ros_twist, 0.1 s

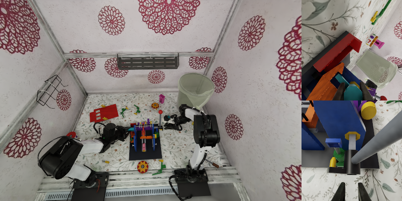R 311 -180 81, -3 76 -64, 100 4 0, 20. L 304 93 79, 61 -63 -49, 64 3 77, 20. Camera -116 -46 884, 65 -3 -76, -4 -100 0

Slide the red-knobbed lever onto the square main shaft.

right_twist: {linear: {x: -0.001, y: 0.029, z: 0.003}, angular: {x: 0.00, y: 0.00, z: 0.00}}
right_gripper: {position: 0.019}
left_twist: {linear: {x: 0.000, y: 0.000, z: 0.000}, angular: {x: 0.00, y: 0.00, z: 0.00}}
left_gripper: {position: 0.000}
